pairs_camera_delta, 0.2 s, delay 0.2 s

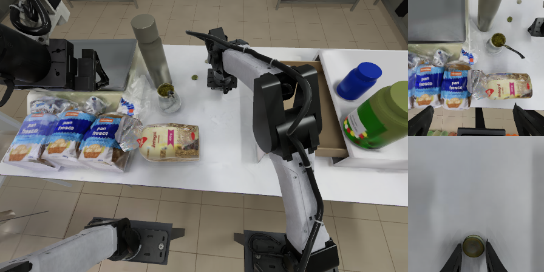R 66 -189 707, 6 5 100, 100 4 -7, 26. L -232 -103 342, 6 -3 100, 100 4 -6, 92. Camera 566, -3 -44 -90

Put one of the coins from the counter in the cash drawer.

R: position x=-1 y=-8 z=-23 rotation rx=-1.8 ry=+0.0 rz=+0.0 grip=-4 | L: position x=+0 y=+0 z=+0
